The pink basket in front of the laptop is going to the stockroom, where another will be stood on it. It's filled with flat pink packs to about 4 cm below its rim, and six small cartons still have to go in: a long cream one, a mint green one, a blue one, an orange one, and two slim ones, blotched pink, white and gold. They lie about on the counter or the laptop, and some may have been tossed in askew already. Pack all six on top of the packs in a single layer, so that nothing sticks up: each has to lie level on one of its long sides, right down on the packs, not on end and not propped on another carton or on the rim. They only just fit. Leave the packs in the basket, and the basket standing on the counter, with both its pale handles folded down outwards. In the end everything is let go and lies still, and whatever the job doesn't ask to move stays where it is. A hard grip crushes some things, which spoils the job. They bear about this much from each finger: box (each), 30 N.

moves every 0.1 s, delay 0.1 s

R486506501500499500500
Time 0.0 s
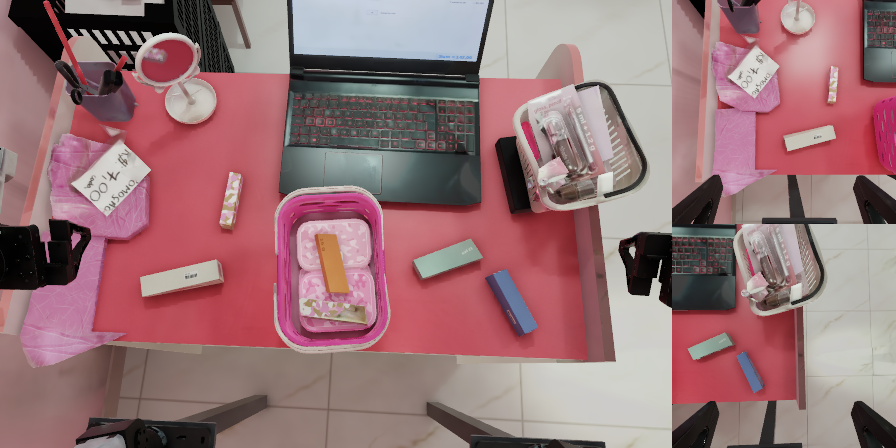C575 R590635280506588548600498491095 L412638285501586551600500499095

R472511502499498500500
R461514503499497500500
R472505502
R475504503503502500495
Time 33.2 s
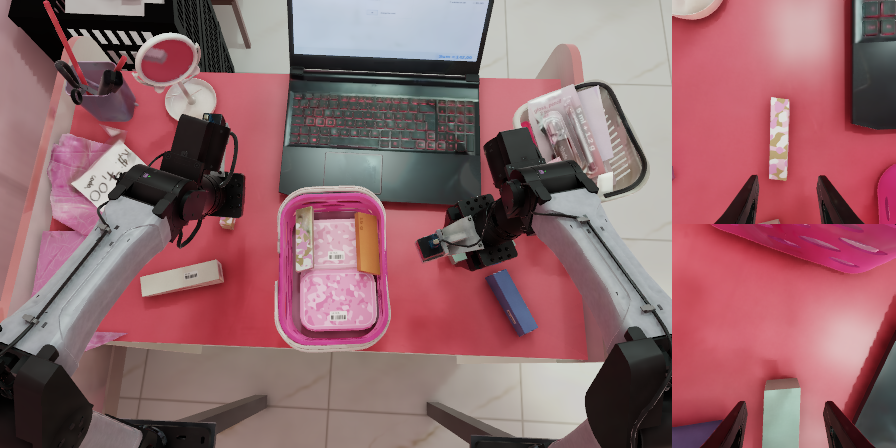C575 R542694294465594494471496596055 L450691317499592539600504493043

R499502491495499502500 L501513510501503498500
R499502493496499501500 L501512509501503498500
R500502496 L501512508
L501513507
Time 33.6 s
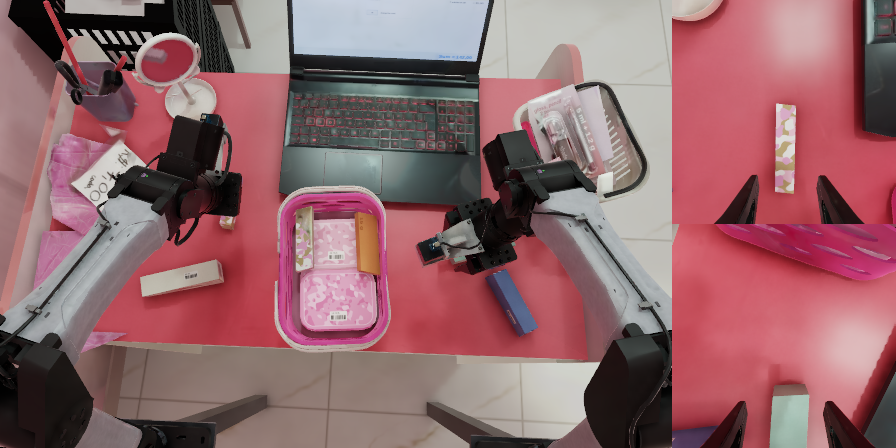C575 R542695291464593489469499595055 L448695319501592540600503491043

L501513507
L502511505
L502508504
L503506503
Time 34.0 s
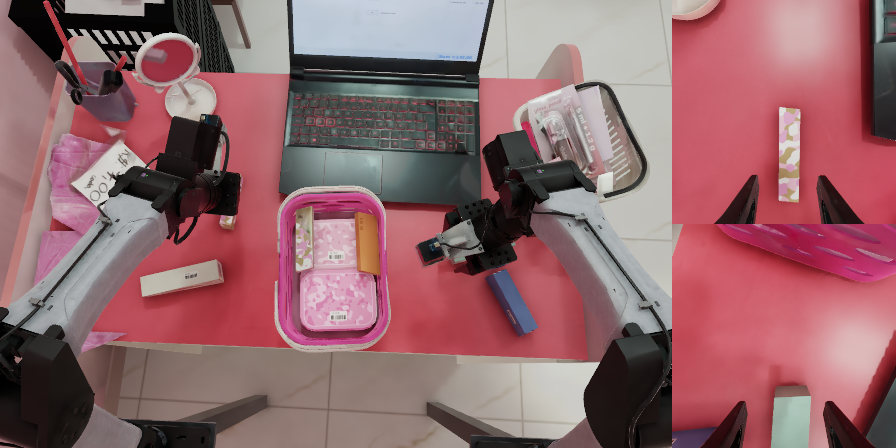C575 R542695291464593489469499595055 L447696320501592540599503490043

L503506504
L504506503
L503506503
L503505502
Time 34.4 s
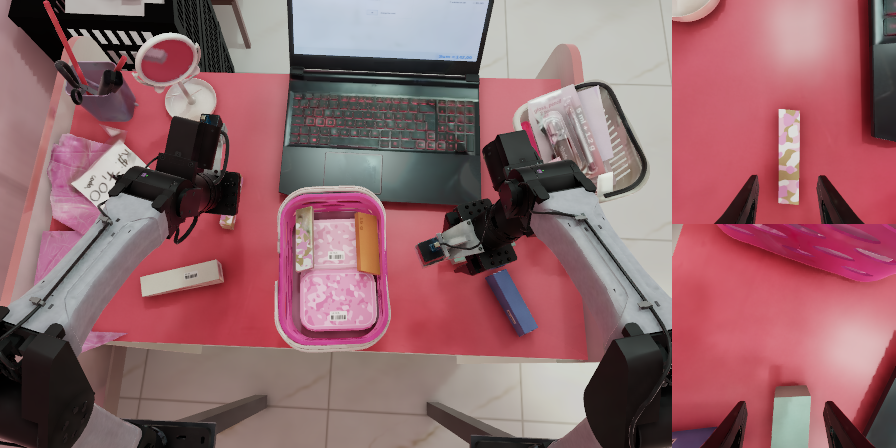C575 R542695291464593489469499595055 L448697320502592540599503490043

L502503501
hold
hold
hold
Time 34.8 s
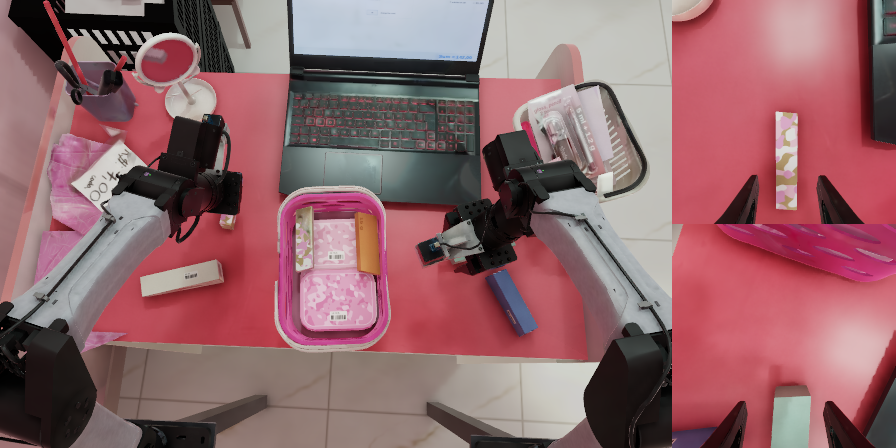C575 R542695291464593489469499595055 L448698320502592540599502490043

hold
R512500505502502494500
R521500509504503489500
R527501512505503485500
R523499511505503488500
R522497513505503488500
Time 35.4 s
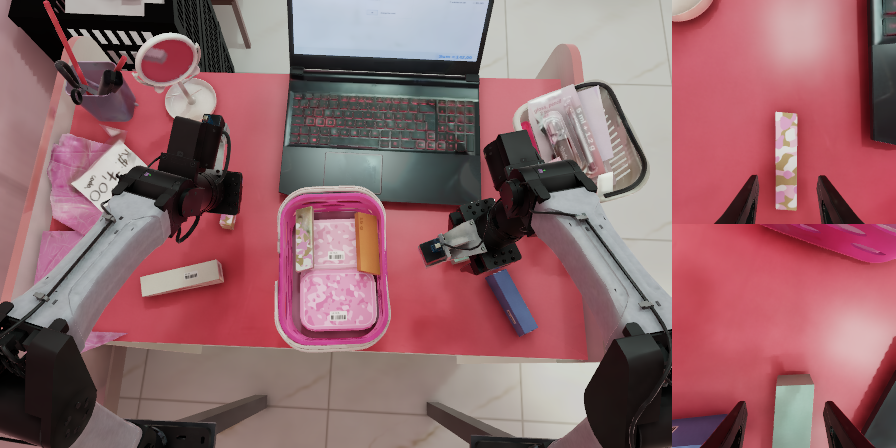C575 R546696292472596491470500595055 L448698320502592540599502490043

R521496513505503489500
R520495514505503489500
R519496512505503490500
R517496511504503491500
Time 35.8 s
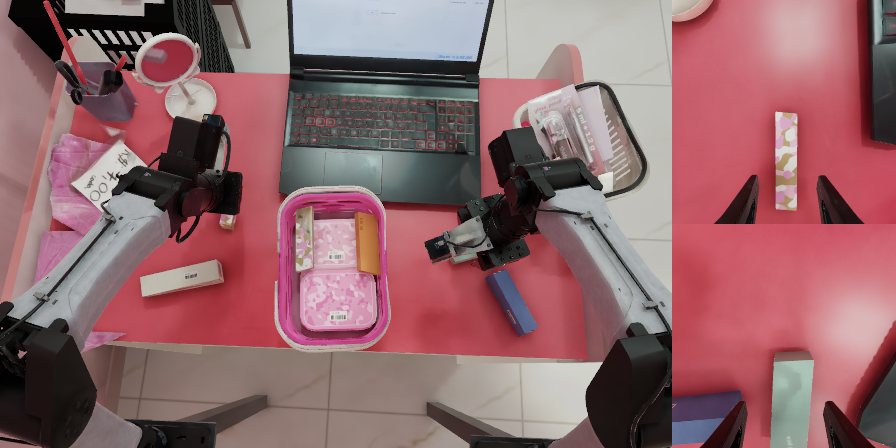C575 R550696294480598494471500596055 L448698320502592540599502490043

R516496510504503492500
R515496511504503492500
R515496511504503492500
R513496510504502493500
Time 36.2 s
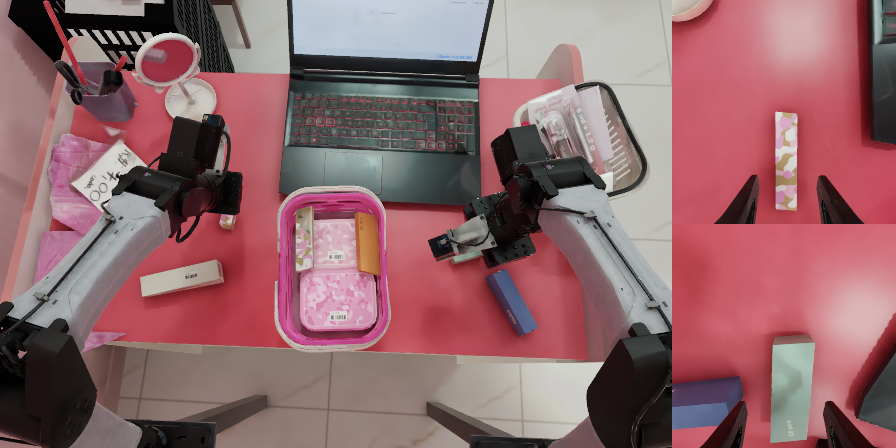C575 R553696296485599496472500596055 L448698320502592540599502490043

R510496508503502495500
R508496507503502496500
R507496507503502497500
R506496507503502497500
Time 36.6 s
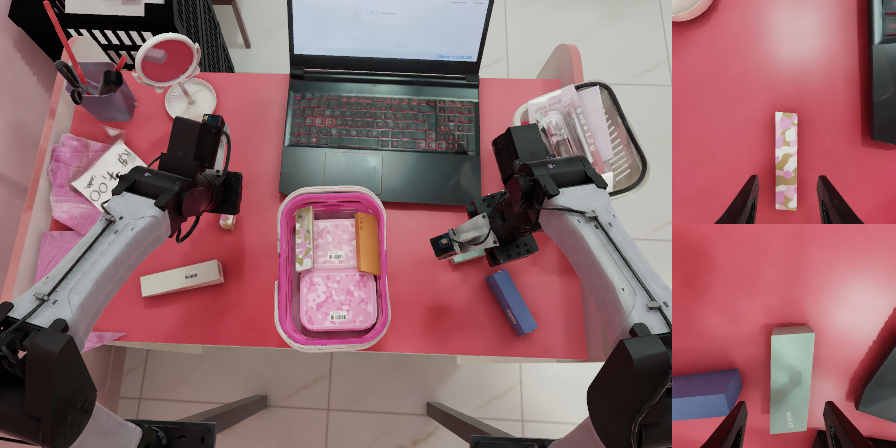C575 R554696296487599497472500596055 L448698320502592540599502490043

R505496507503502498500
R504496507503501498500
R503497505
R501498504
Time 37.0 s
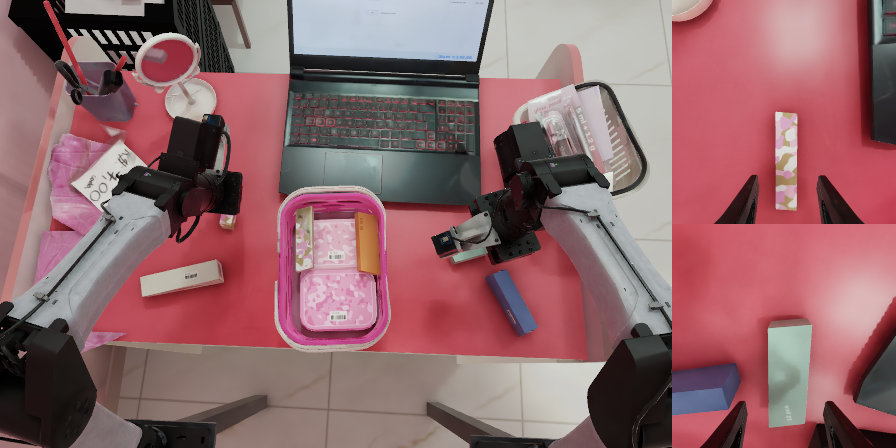C575 R555696297489599498473499596055 L448698320502592540599502490043

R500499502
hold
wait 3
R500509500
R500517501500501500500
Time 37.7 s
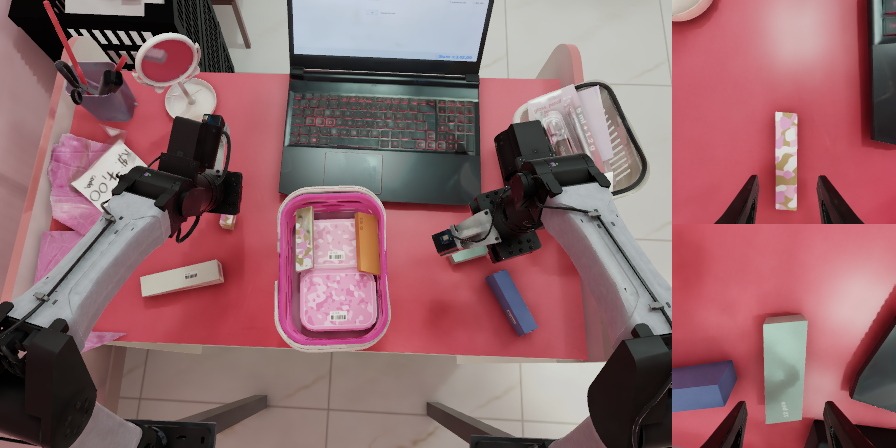C575 R555695298490599500473498596055 L448698320502592540599502490043

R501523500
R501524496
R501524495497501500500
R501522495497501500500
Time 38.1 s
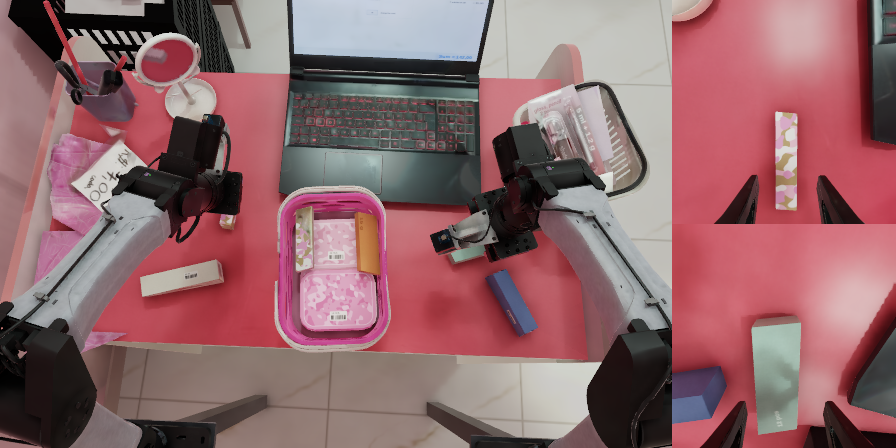C575 R555699299489599502474495596055 L448698320502592540599502490043

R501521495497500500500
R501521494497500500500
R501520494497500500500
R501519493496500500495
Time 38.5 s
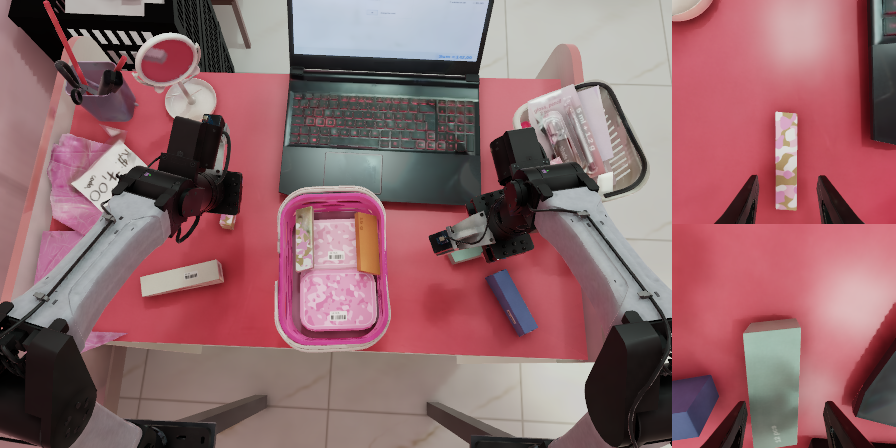C575 R555703300489599502474495596055 L448698320502592540599502490043

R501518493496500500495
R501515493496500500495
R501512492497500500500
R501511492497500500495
